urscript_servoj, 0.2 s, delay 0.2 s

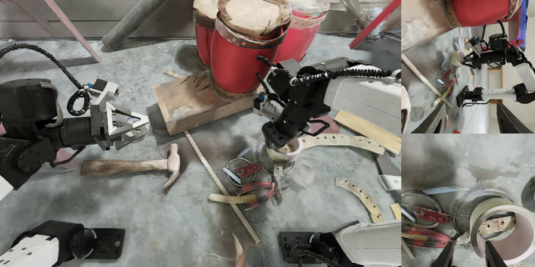R joints 20 97 71 -67 -1 -10, 266 -208 91, -6 1 -100, 50 -87 -3, 37. L joints -6 61 37 -12 63 -47, 243 135 223, 28 -92 -27, -10 -30 95, 61. Camera 55 0 562, 45 1 -89, 2 -100 -1
servoj([0.3466, 1.6870, 1.2352, -1.1694, -0.0261, -0.1727]) # right
rq_move(154) # right
servoj([-0.1039, 1.0583, 0.6462, -0.2178, 1.0980, -0.8185]) # left
rq_move(89) # left

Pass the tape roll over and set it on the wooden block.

servoj([0.3434, 1.6870, 1.2257, -1.1708, -0.0278, -0.1816]) # right
rq_move(151) # right
rq_move(92) # left
